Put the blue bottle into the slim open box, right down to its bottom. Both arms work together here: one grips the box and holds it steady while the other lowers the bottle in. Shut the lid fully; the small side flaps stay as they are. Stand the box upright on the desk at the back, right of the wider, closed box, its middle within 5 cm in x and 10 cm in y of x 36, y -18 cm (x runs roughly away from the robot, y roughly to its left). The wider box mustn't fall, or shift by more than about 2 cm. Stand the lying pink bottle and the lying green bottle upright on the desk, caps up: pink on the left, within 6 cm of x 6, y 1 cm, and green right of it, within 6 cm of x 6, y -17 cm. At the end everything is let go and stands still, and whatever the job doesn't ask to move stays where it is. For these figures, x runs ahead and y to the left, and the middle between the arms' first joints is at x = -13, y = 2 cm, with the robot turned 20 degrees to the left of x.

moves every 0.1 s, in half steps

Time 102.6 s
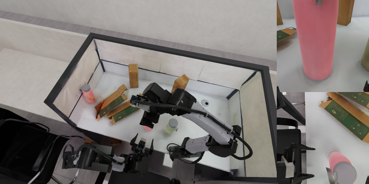C560 R511672316453587512530503595092 L514731306538513592592500462091

L491484504
L491484504
L491484504
L491484504
L491484504
L491484504
L493484503
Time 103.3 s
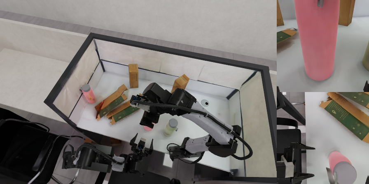C560 R511672316453587512530503595092 L514730306537513592593501463091

L494488502
L496494502
L496496502
L498496501
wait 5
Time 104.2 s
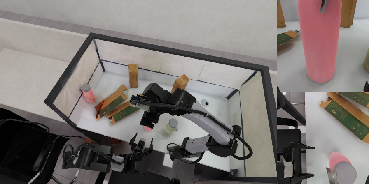C560 R511672316453587512530503595092 L513729306536512592593500463091

hold
hold
hold
hold
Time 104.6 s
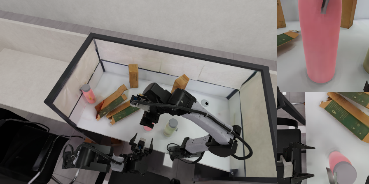C560 R511672316453587512530503595092 L513729306536512593593500464091

hold
hold
hold
hold
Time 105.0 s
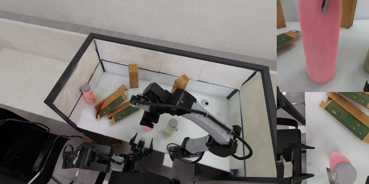C560 R511672316452587512530503595092 L513729306536512593593500464091

done
